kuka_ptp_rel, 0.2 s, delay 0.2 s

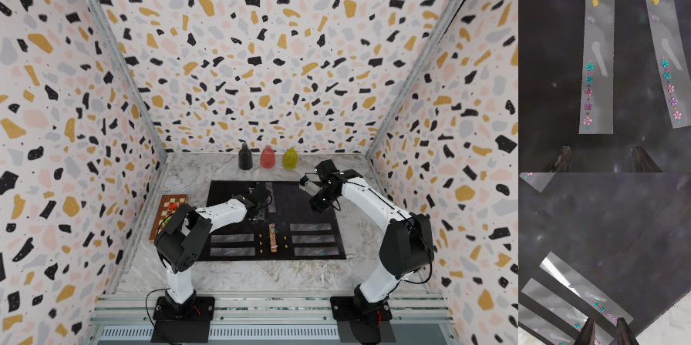R joints 18 98 80 -59 -5 -24, 338 -180 120, 18 16 -97, 68 -74 1, 19. L joints -38 106 66 -23 -16 -32, 361 73 52, 51 -6 -86, -6 -100 4, 45. Camera -122 60 878, 65 -1 -76, 0 -100 1

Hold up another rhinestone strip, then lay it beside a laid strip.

R: PTP_REL {A1 0.24, A2 2.50, A3 4.11, A4 -3.11, A5 -1.18, A6 5.90}
R: GRIP(12.5)
L: PTP_REL {A1 -0.08, A2 0.36, A3 -0.07, A4 -0.06, A5 -0.04, A6 -0.25}
L: GRIP(45.6)
